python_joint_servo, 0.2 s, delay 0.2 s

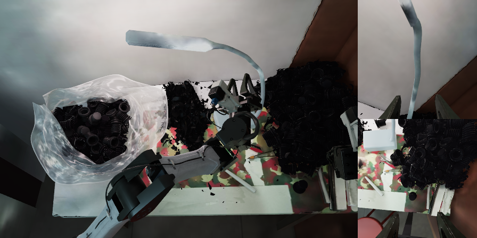R joints -16 60 73 -75 -13 -22, 227 -338 258, 51 7 -86, 15 -99 1, 51. L joints -56 137 98 58 -50 -29, 451 -123 256, 98 -6 20, -19 -71 68, 46. Camera -24 1 889, 49 6 -87, 2 -100 -6
right.servo_j([-0.288, 1.040, 1.274, -1.302, -0.218, -0.381])
right.gripper.move(0.051)
left.servo_j([-0.971, 2.384, 1.707, 1.006, -0.881, -0.511])
left.gripper.move(0.046)

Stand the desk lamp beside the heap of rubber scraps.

right.gripper.move(0.052)
left.servo_j([-1.003, 2.302, 1.642, 1.054, -0.937, -0.487])
